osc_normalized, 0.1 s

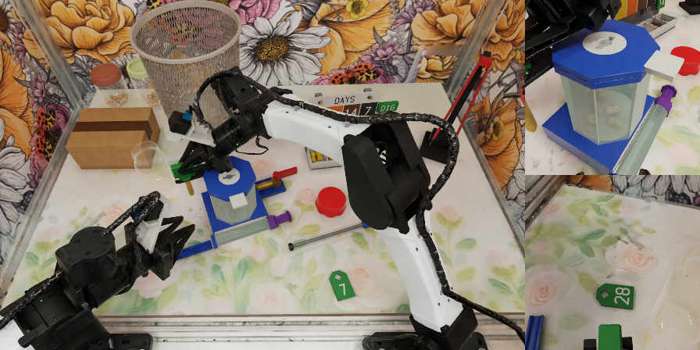R 318 153 167, -26 83 -49, 96 30 0, 11. L 193 145 144, 75 -59 -32, -62 -79 0, 31. Camera -123 -23 721, 60 3 -80, 0 -100 -3

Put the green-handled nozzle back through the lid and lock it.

[-0.016, -0.015, -0.006, -0.009, 0.015, 0.019, 0.99, 0.000, 0.000, 0.000, 0.000, 0.000, 0.000, 0.36]
